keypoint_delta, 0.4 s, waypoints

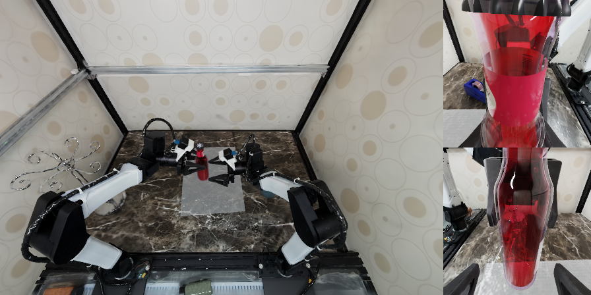R -36 586 367, -99 10 -4, -4 2 100, 81. L -73 534 372, 98 19 3, 3 -3 -100, 49. Camera 797, 1 77 64, 100 -1 0

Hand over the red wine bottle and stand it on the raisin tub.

R463499502497498510502496501 L500500500499501542501498458
